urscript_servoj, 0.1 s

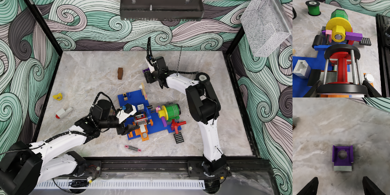R joints 27 132 92 -7 -1 -1, 527 -32 54, 63 33 -70, 47 -88 0, 68. L joints -34 69 24 9 37 14, 197 45 128, 20 -86 -47, -95 -29 13, 64. Camera -90 0 890, 48 -1 -88, 0 -100 1
servoj([0.4742, 2.2963, 1.6134, -0.1139, -0.0112, -0.0098]) # right
rq_move(71) # right
servoj([-0.5881, 1.1959, 0.4206, 0.1537, 0.6411, 0.2506]) # left
rq_move(82) # left

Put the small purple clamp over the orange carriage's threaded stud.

rq_move(72) # right
servoj([-0.5880, 1.2012, 0.4136, 0.1663, 0.6417, 0.2499]) # left
rq_move(193) # left
